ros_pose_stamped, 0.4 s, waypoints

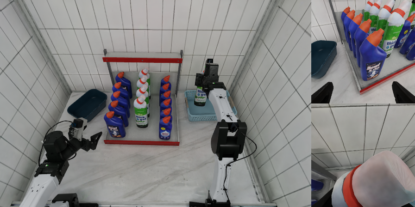R 623 -330 251, 85 -13 -51, -14 -99 2, 66. L 301 244 210, 86 -40 -31, -43 -90 0, 86. Camera -116 -57 900, 65 1 -76, 1 -100 0
right_pose: {position: {x: 0.6226, y: -0.3295, z: 0.2507}, orientation: {x: 0.867, y: -0.054, z: 0.493, w: 0.043}}
right_gripper: {position: 0.0660}
left_pose: {position: {x: 0.3013, y: 0.2439, z: 0.2101}, orientation: {x: 0.791, y: -0.179, z: 0.572, w: 0.127}}
left_gripper: {position: 0.0863}

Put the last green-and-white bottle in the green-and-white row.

right_pose: {position: {x: 0.6279, y: -0.3303, z: 0.3113}, orientation: {x: 0.821, y: -0.061, z: 0.566, w: 0.041}}
right_gripper: {position: 0.0261}
left_pose: {position: {x: 0.3011, y: 0.2428, z: 0.2091}, orientation: {x: 0.791, y: -0.180, z: 0.571, w: 0.129}}
left_gripper: {position: 0.0854}
